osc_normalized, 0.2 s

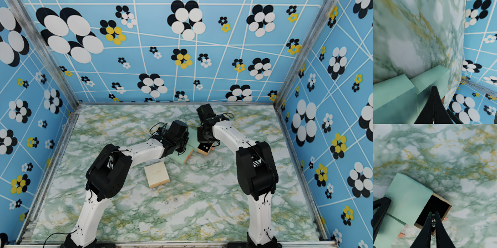R 468 -155 70, 39 0 -92, 2 -100 1, 7. L 485 -51 47, 65 -33 -68, 59 -34 73, 0. Camera -86 -48 905, 61 -1 -80, 0 -100 1

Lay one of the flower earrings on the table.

[0.001, -0.033, 0.010, 0.006, 0.004, 0.101, 0.94, 0.000, 0.000, 0.000, 0.000, 0.000, 0.000, 1.00]
